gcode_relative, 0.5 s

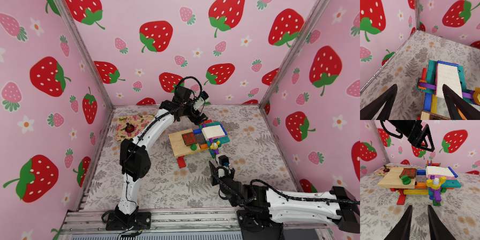R 198 -90 202, 92 28 -26, 29 -96 0, 32. L 448 -52 264, 37 -70 -61, -89 -46 -1, 88. Camera -107 71 893, 63 -1 -78, -2 -100 0

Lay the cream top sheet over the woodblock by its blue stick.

T1 G91 G1 X0.0 Y0.0 Z0.0 A0.0 B0.0 C0.0 S32.5
T2 G91 G1 X-29.2 Y-39.0 Z-13.1 A1.9 B1.7 C-5.5 S88.0
